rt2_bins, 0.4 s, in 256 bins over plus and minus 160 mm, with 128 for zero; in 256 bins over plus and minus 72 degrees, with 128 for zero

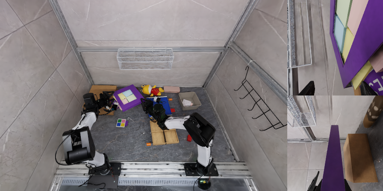R 413 73 199, 78 62 -3, -3 -1 -100, 23. L 431 290 230, 79 -56 -25, -21 14 -97, 64. Camera -122 54 892, 65 1 -76, 1 -100 0

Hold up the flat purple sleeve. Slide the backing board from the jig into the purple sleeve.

0 128 128 129 128 128 128 255 128 128 128 128 128 128 80
